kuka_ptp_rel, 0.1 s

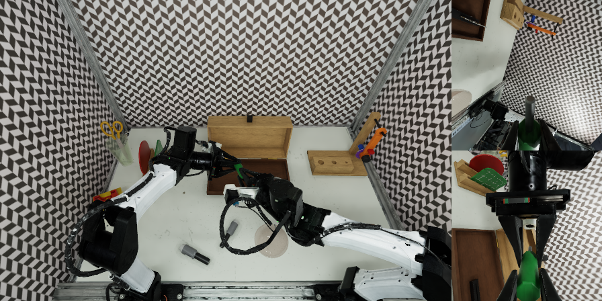R joints 56 75 46 18 20 -63, 285 17 267, 80 57 -19, 37 -22 90, 22. L joints -19 92 67 -9 62 -77, 333 33 253, 6 -96 -27, 33 -23 91, 22. Camera -119 57 879, 63 1 -77, 0 -100 -2

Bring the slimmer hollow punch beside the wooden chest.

R: GRIP(0.0)
L: PTP_REL {A1 0.00, A2 0.00, A3 0.00, A4 -0.01, A5 0.00, A6 0.06}
L: GRIP(46.7)
